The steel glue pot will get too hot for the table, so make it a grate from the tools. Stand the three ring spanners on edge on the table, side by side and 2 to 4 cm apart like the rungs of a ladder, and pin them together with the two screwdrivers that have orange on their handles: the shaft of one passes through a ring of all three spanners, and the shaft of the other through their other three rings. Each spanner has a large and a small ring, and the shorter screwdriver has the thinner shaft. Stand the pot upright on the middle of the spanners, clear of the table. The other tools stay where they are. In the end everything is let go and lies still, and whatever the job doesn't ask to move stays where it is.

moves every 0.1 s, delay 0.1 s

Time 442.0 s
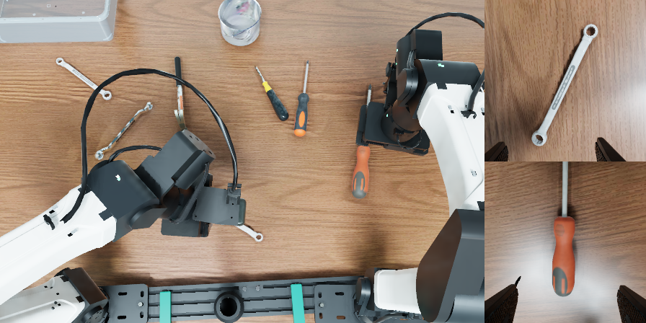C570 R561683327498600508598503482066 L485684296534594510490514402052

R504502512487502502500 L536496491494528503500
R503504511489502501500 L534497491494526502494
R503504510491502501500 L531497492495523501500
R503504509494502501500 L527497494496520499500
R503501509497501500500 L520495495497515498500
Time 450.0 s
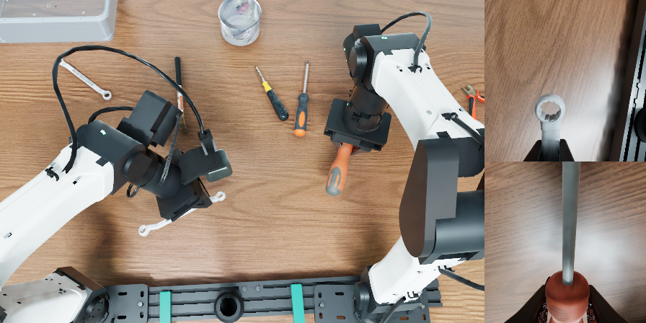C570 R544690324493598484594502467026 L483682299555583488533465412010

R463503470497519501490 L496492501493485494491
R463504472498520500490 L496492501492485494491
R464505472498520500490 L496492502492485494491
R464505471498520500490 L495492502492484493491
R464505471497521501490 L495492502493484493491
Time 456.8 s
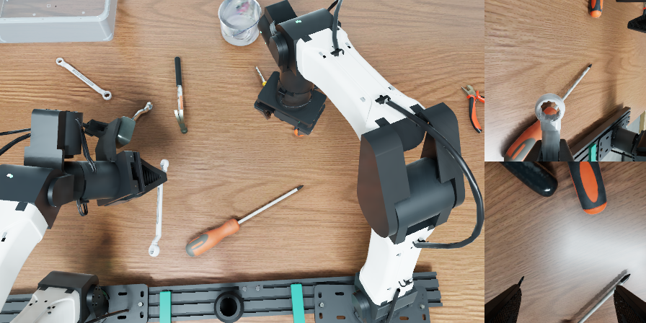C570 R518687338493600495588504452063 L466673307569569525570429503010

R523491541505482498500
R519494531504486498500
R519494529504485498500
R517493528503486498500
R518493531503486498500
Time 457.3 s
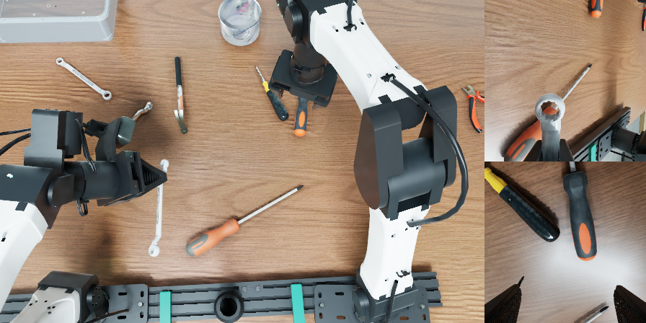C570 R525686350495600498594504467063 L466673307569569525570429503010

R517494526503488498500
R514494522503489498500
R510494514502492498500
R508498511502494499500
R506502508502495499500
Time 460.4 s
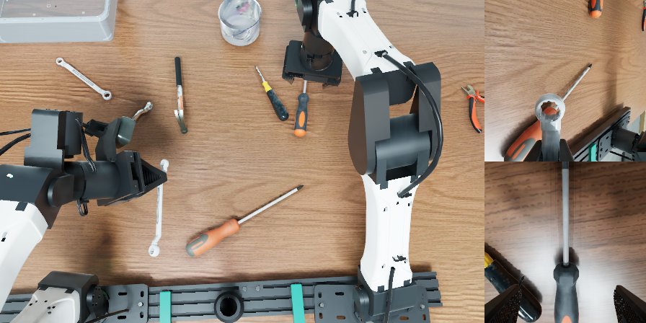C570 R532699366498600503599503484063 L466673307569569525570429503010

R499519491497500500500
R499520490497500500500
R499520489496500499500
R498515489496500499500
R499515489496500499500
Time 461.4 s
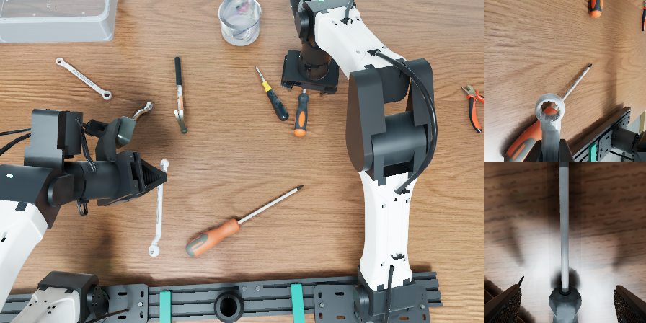C570 R532706366498600503599502484063 L466673307569569525570429503010

R498509489497500500500
R498508489496500500500
R498506490497500500500
R498505492
R498504494
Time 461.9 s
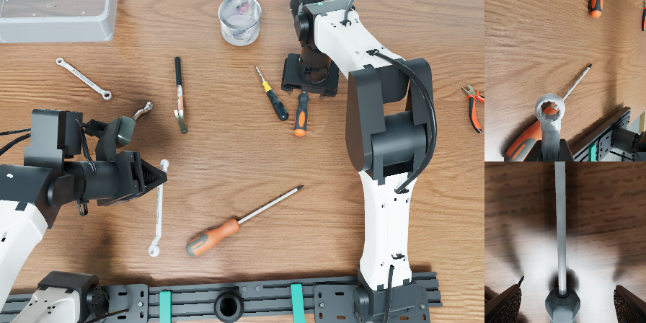C570 R532708364498600502599502484063 L466673307569569525570429503010

R497500498
R497499499
R497499499
R497499500
R497498501
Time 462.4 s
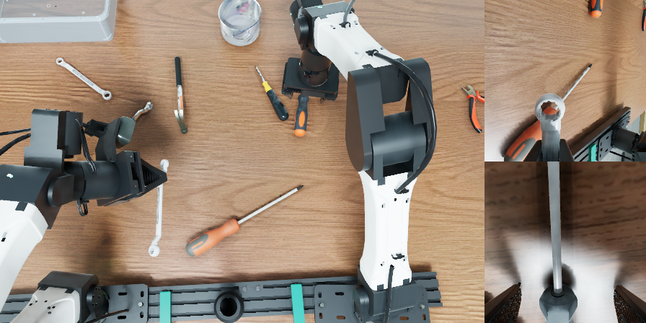C570 R532709363499600500599501484063 L466673307569569525570429503010

R498498501
R499498501
R500498501
R500498501
R500498501
R500498501
R500498501
hold
hold
R500498501
R500498501
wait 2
R500498501500500500460
R500498501500500500460
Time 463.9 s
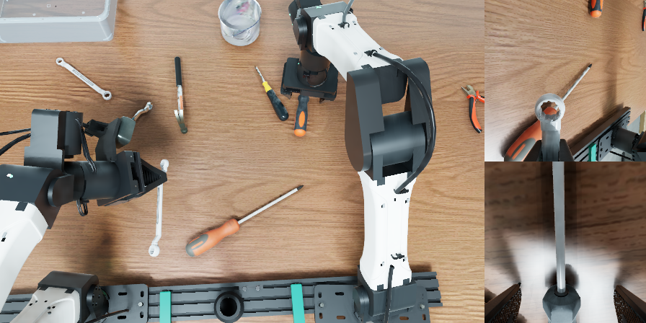C570 R532709363499600500599501484052 L466673307569569525570429503010

R500498501500500500460
R500498501500500500475
R500498502501500500477
R500499502501500500477
R500499501500500500477
R498482503
R496466506
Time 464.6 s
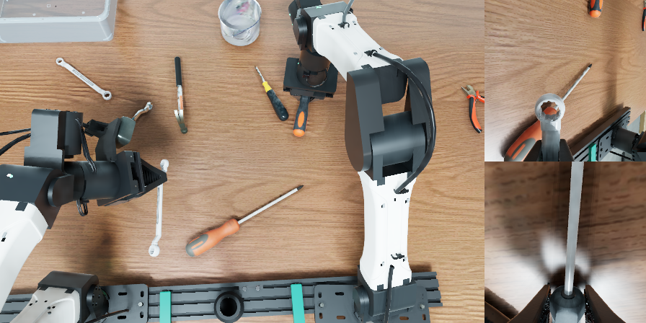C570 R531709363498600500599502484023 L466673307569569525570429503010

R488450498502506500490
R480444487503512501490
R473451478503517501490
R470458479505520501490
R473471479503521501490
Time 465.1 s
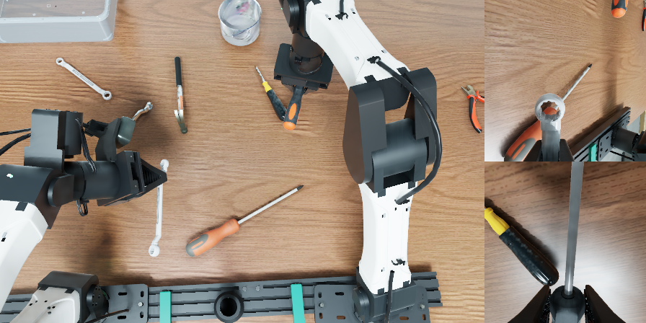C570 R525691358499600500597501475023 L466673307569569525570429503010

R474483474500523501490
R473491471498525500490
R478495472497522500490
R477495471498522500490
R477495469498524500490
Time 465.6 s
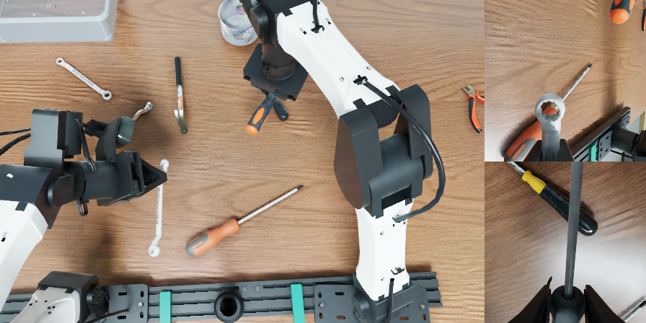C570 R512684350497600503588504453023 L466673307569569525570429503010

R480495472498522500490
R478494471498523500490
R477495469497524500490
R480496472497522500490
R481496473498521500490
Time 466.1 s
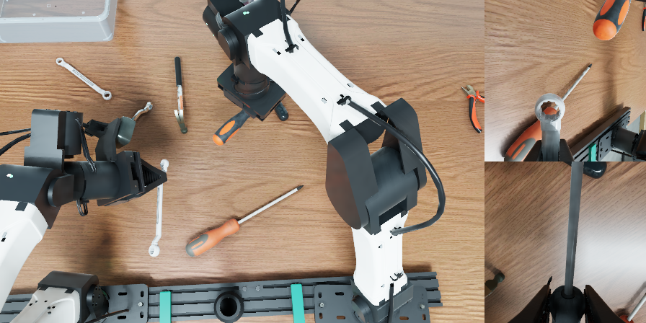C570 R500681340497600503574504433023 L466673307569569525570429503010

R485497476498520500490
R486497477498518499490
R489498479498516499490
R493499485498512499490
R497502489499510500490
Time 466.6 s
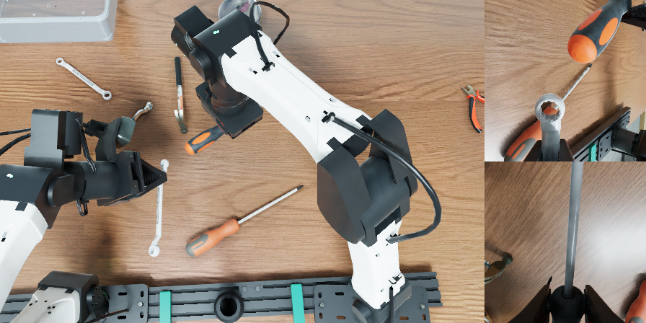C570 R492679333497600503560504420023 L466673307569569525570429503010

R499505492499507500490
R499507491499506499490
R498509491499505499490
R498510492499504500490
R499511492499504499490
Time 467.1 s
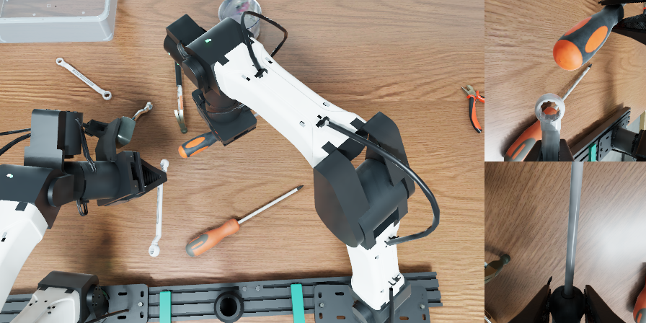C570 R490681330498600502553503416023 L466673307569569525570429503010

R500509493499503499490
R501506494
R502505495
R503505496
R503504496
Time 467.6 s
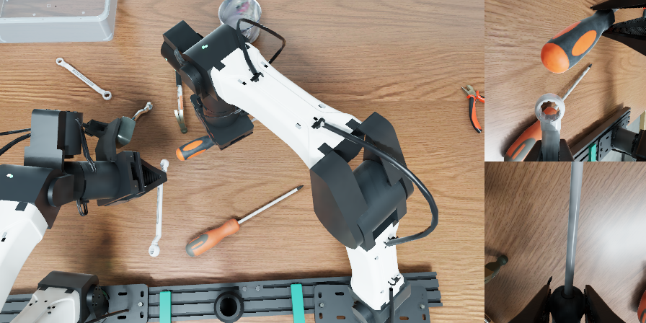C570 R489682329498600502551503414023 L466673307569569525570429503010

R503504496
R502502497
hold
hold
hold
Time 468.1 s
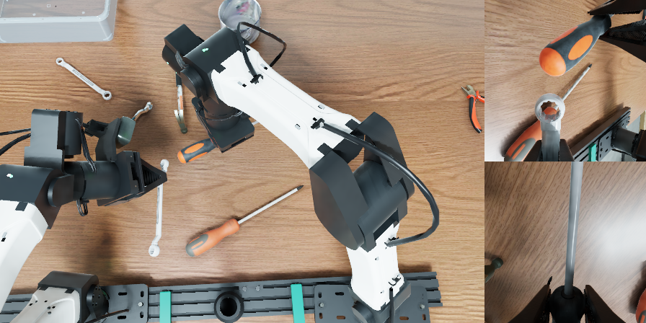C570 R490683328499600501551502414023 L466673307569569525570429503010

hold
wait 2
R499513505
R497525509500498500490
R497537511
R500545511497497497490
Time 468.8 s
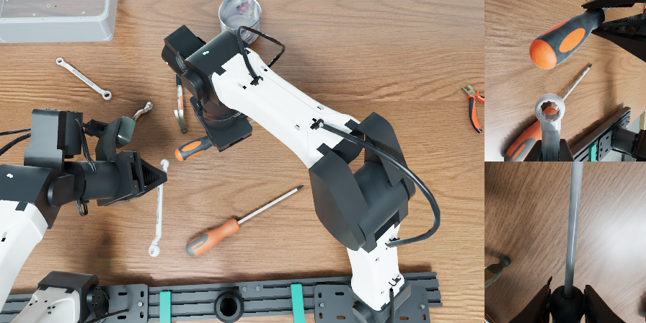C570 R488685330495600505551507414023 L466673307569569525570429503010

R503546508496497496490
R505544504496497496490
R506538503496497496490
R507535502496498496490
R507533501496498496490
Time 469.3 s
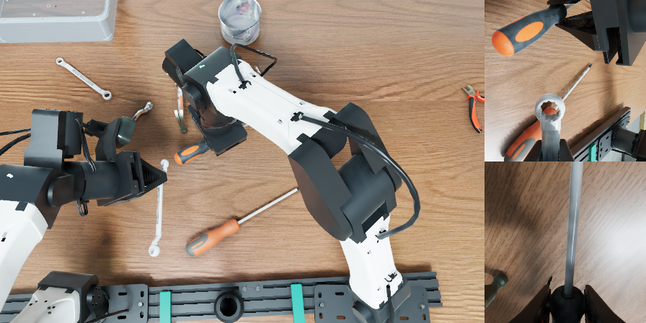C570 R486697333495600505553507415023 L466673307569569525570429503010

R508527501496499496490
R508524501496499496490
R507524501497499497490
R507525501497499497490
R508523500496499496490
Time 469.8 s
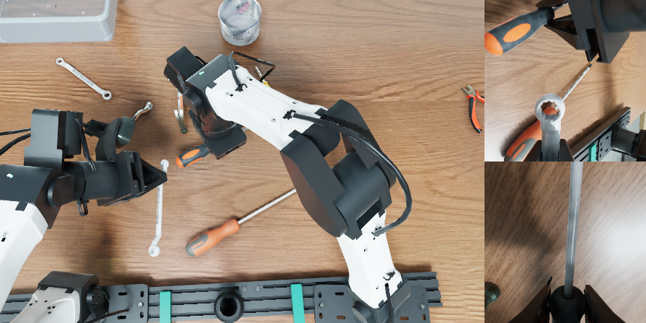C570 R486702333495600505553507416023 L466673307569569525570429503010

R508523500496499496490
R508524501496499497490
R508525501496499497490
R508522500496499496490
R508519500496500496490
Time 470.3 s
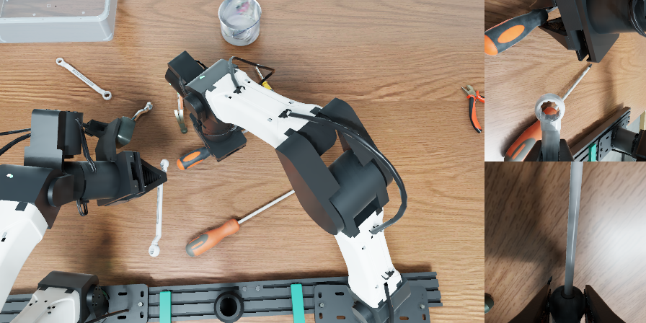C570 R486705333495600505554507416023 L466673307569569525570429503010

R508517500497500497490
R508516500497500497490
R508516500497500497490
R508514501497500497490
R507513501497500497490
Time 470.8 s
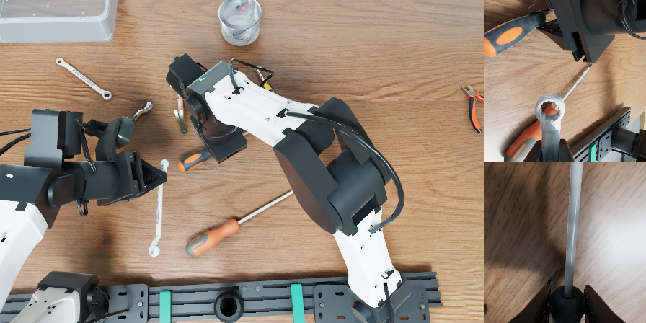C570 R486707333496600504554505416023 L466673307569569525570429503010

R505508501
R502503501
hold
R500499502
R499499502
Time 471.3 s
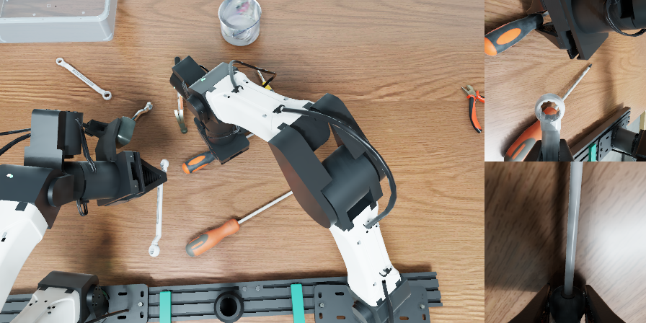C570 R488710333498600502554503416023 L466673307569569525570429503010

R499499502
R499499502
R499499502
R499499502
R499499502
R499499502
R499499502
hold
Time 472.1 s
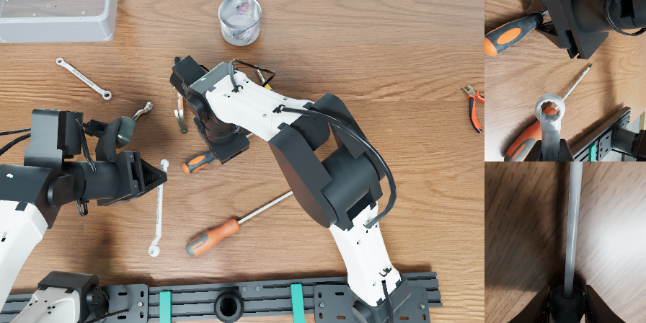C570 R488710333498600502554503416023 L466673307569569524570429503010

hold
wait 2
R500499500500500500540
R500499500500500500540 L500500501500499499491
R499484502501500501534
R499470503501499501506
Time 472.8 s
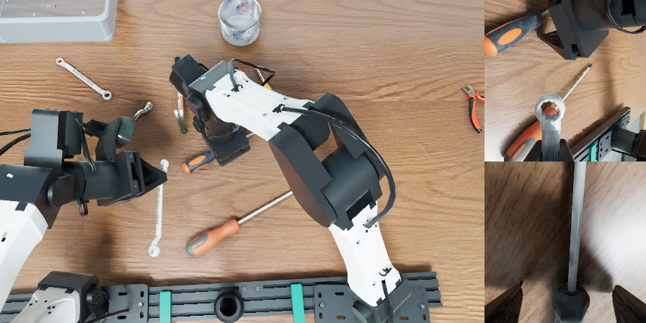C570 R487709333498600502554503416063 L466673307569569524570429503010

R498471503
R503464501506495504500
R511458495509492506500
R517452491510490507500
R524457488512487508491
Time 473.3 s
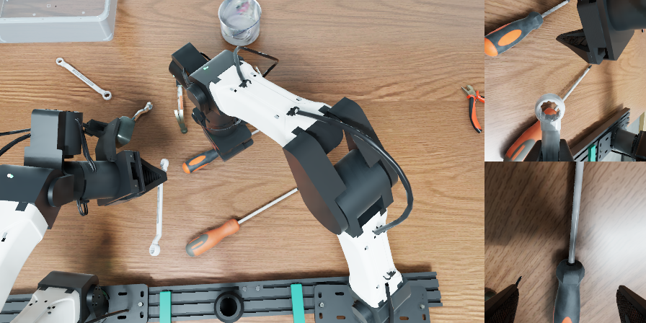C570 R489699333495600505557507418067 L466673307569568525570429503010

R528467486514483509491
R533477482514481508491
R532481481514479508495
R529486480514478508492
R527489479514477509494
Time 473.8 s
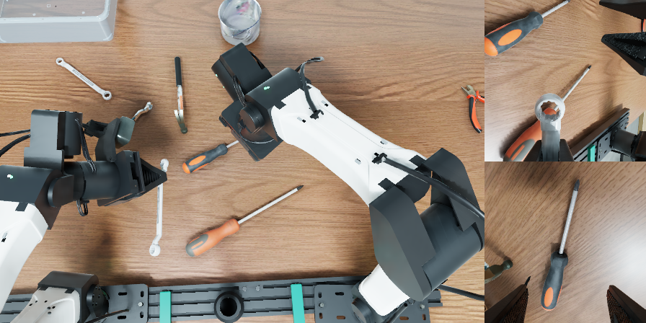C570 R500686331480595525566532432053 L466673307569568525570428503010

R525491478513477509493 L514501505
R524491478513476509495 L528503511
R514495481509480507500 L526505508
R510496482508481506494 L525512508493497502491
R508498483507482506495 L528513513494496503491
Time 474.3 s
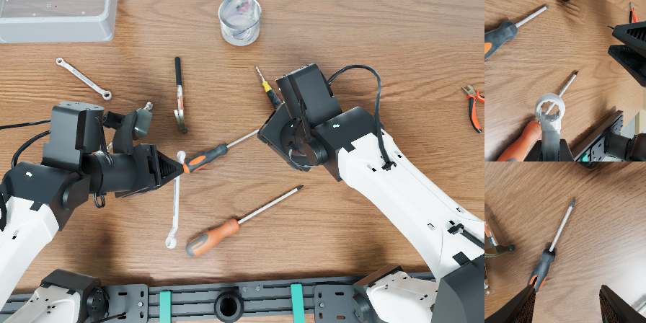C570 R512681328465586536574549454043 L474672311572565526568426498010

R511497482508483507500 L534513515495496503491
R506496485507485506500 L524511512495495504491
R505497484508484506495 L525507516497495503491
R507497484508484507495 L530503521499495503491
R510496482509483508500 L538501524500496502491
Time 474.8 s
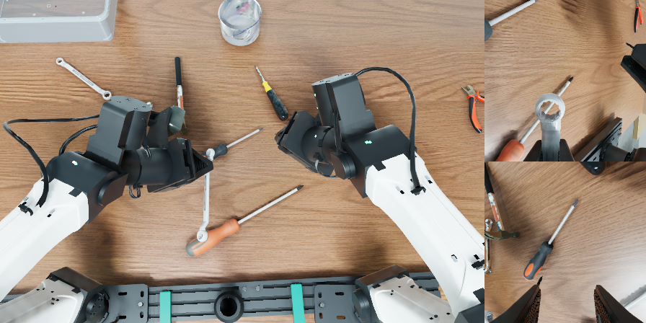C570 R517679326455580539575557468036 L486677314571567522568427502010

R504496484508485507500 L528498521501496502491
R503497483508483507494 L529498522501496502491
R504497482509483508494 L534497524502496502491
R508496481510482508500 L541498526503497501491
R502497482508484507500 L530498521502496501491
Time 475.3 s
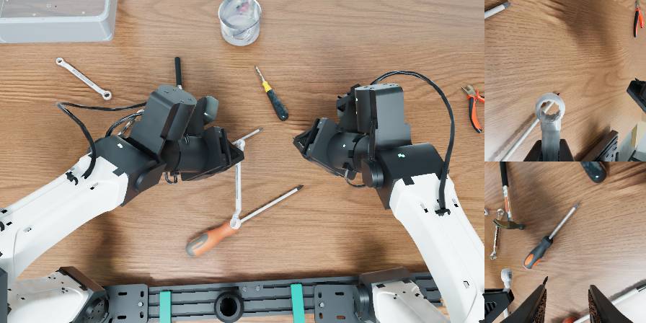C570 R524677324446573542574565483029 L500679320571567522568427503010

R498498483507485507500 L530499521502496502491
R496499483506486506500 L532498522503497502491
R497500483505488506500 L535497523503497501491
R497499485505489506500 L530497521503497501491
R496500486504490505500 L523497518503497501491
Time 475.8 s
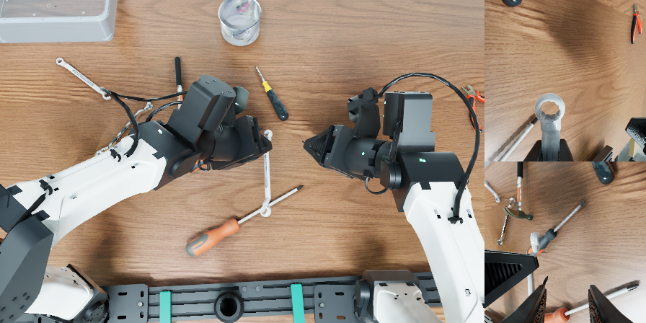C570 R527675322438567541572569496029 L511681325570568522569428504010

R494501487502492504500 L521496516503497501491
R492502488501493504500 L519496515503498501491
R493502489501495504500 L518496514504498501491
R493503489500495504500 L517496513504498501491
R494503489500496503500 L516497512504498501491
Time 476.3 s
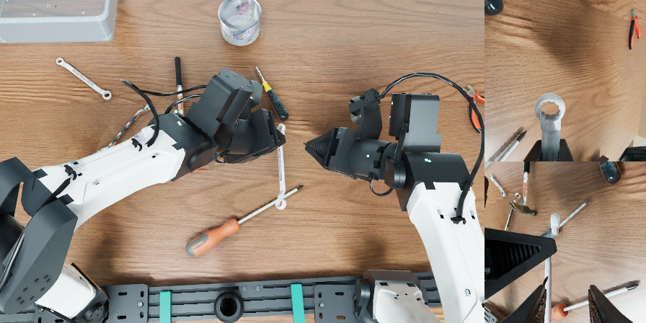C570 R528675321436565540571570501029 L517682328570568522569428505010

R495502492500497503500 L516496512503498501491
R496500495 L515496512503498501491
R498500497 L514496512503498501491
L511497510503498501491
L509497508503499501491
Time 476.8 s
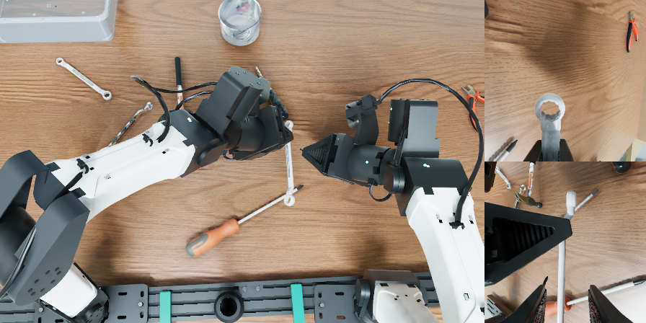C570 R526675319432563538569572503029 L520682330570568523569428505010

L508497508503499501491
L508496508503499501491
L508496508504499501491
L508496508504499501491
L505498506503499501491
L503499504
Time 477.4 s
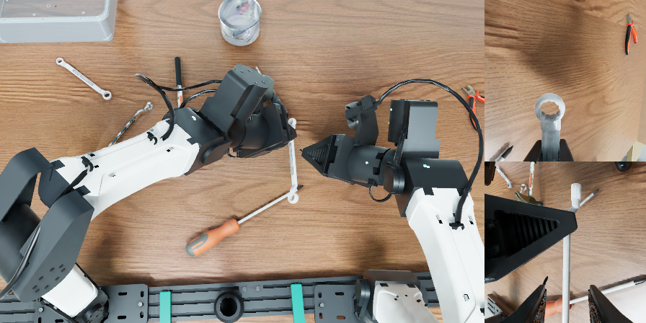C570 R526675319432563538569572503029 L522681331569568524569428504010

L501499502
hold
hold
hold
hold
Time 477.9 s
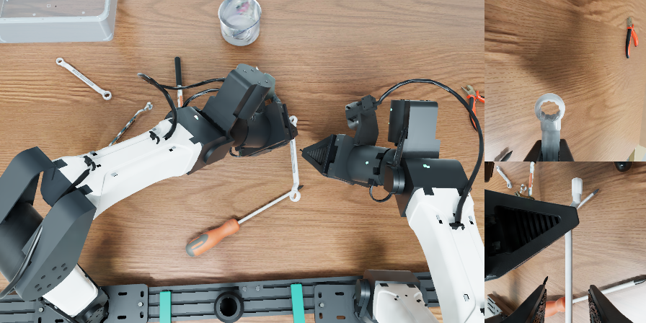C570 R526675319432563538569572503029 L522681332569568525570428504010

R494506503
R490511506
R487514507499500499500
R490512504497500499500
R492511504497501499500
R492509505
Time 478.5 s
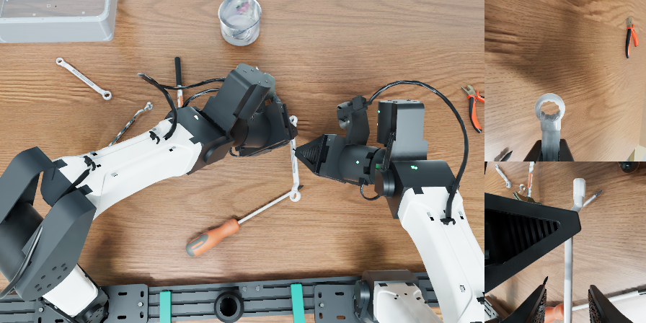C570 R523678320432563538569572505029 L522681332569568525570428504010

R492510505
R494509504
R494509504
R493508504
R492509504
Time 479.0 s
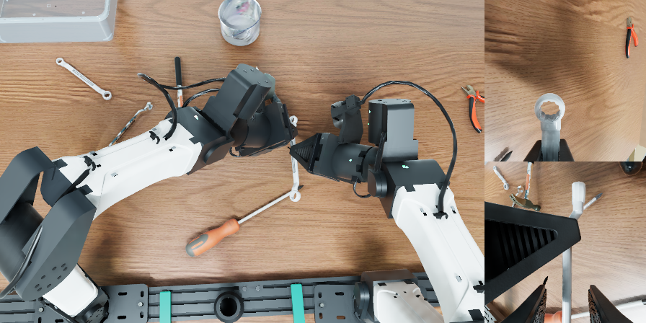C570 R521680322432563538569572505029 L522681332569568525570428504010

R493508504
R495507502
R496505502
R497503502
R497503502
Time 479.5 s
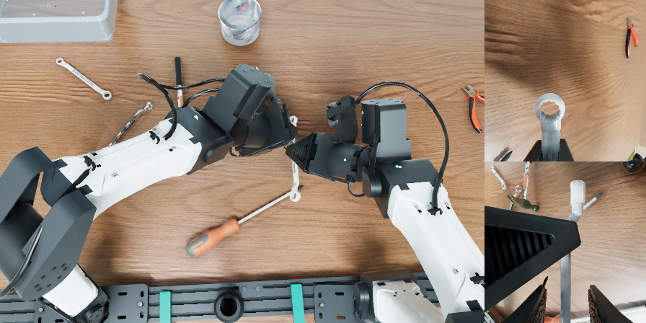C570 R520682322432563538569572504029 L522681332569568525570428504010

R497503502
R497503502
R498502501
hold
hold
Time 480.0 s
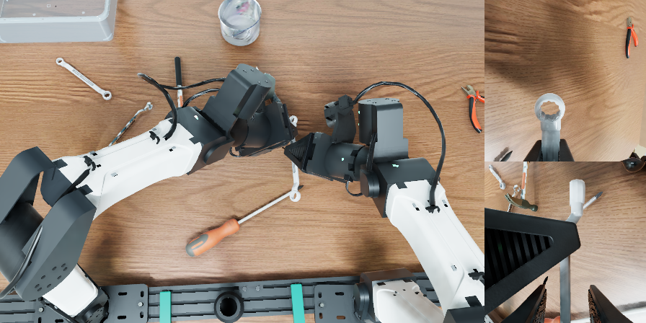C570 R519683322433564538570572503029 L522681332569568525570428504010

hold
hold
R500500500500500500470
R500500500500499500470 L500500500
R500500500500500500492 L500500500500500500523
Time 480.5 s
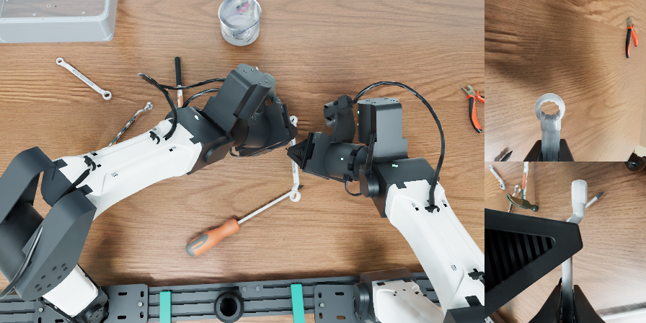C570 R519683323433563538569572503008 L522681332569568525570428504010

R501500501500500500492 L500500500500500500523
R501500500500500500492 L500500500500500500517
hold
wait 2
L488492497
L477482494
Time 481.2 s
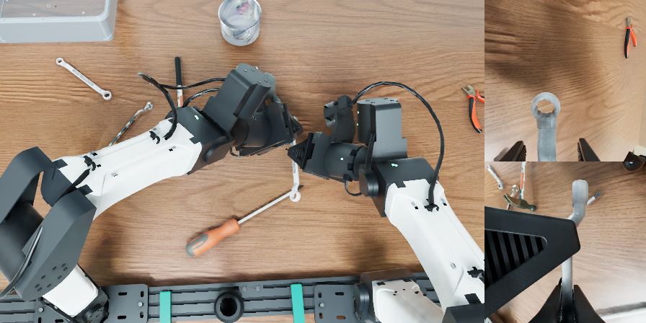C570 R519683323433564538570571503008 L522681332569568525570428503032

L465478496500497503500
L456479502501495504500
L453489504500493507500
R499498500501499499492 L452501509499492509500
R499498500501498499492 L452507514500490511500
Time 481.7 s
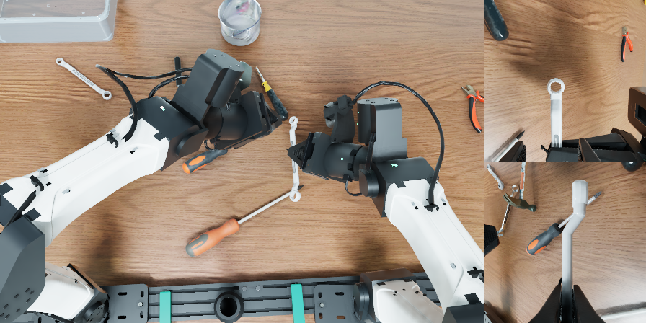C570 R519683323433564538570571503008 L510671332566570528571430506032

R500498501501498498492 L451510518501489512500
R500498503 L464508513501492509500
R500497504503498497492 L464505514502491509500
R501497506503497495492 L459506516501490511500
R501497506504496493492 L452506520501487512500
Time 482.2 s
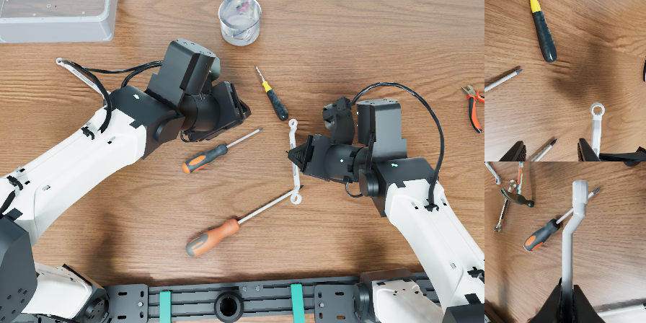C570 R519684321433565536571570504008 L497674337555576533577438514032

R501495508504496494492 L464502517503490509500
R501496509505495493492 L465500518503491509500
R501497509505494491492 L461500519502490511500
R501497510505493489492 L453501524502488512500
R501497510505495491492 L465502518502490510500
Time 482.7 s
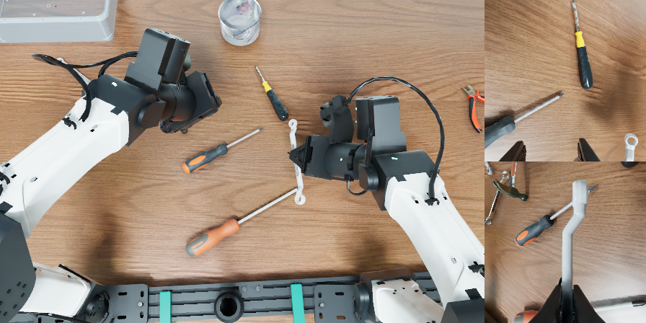C570 R520684322436569533576565510008 L483675344543581540581446523032

R501497510506495491492 L464507517501490511505
R502498509505494490492 L460510517500489512505
R501498509505493489492 L451512522499487514500
R501497510505495491492 L462512515498490512500
R501498509505495491492 L462512515498490512500
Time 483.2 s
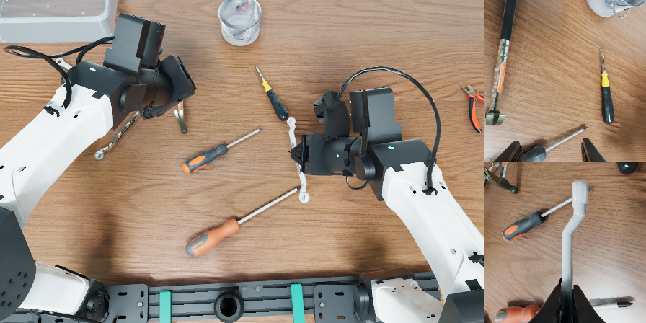C570 R521684323441574531581556518008 L470674351529584547583453532036

R502498509505494490492 L459512516499490512500
R502498509505493489492 L451512520499487514500
R502498509505495491492 L462512513498490511500
R501498509505495491492 L462511513498490512500
R502498509505494490492 L458511515498489512500
